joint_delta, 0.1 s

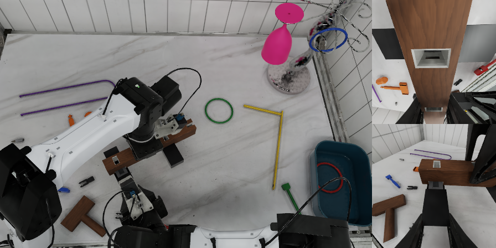R joints 84 101 51 6 45 35, 160 91 98, 76 43 -49, 49 -87 0, 38. L joints -42 112 97 -79 -1 21, 267 69 123, -4 5 -100, -89 -46 1, 32. Camera 0 11 849, 42 -7 -90, -3 -100 6

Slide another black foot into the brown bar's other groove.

R493515521486505498488 L499496496506494499488
